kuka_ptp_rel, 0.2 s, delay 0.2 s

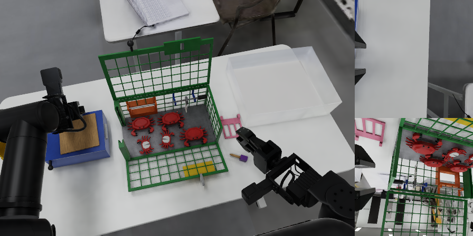R joints 10 -61 41 -124 49 30 -3, 417 -202 149, 90 33 -29, 25 15 96, 29. L joints -51 22 -31 -49 51 58 16, 658 290 91, 53 0 -85, 2 -100 0, 30. Camera 153 62 863, 46 -11 -88, -24 -97 0

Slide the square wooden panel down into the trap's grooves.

R: GRIP(28.5)
L: PTP_REL {A1 1.47, A2 0.85, A3 0.75, A4 -2.77, A5 1.14, A6 0.89, A7 1.50}
L: GRIP(29.6)
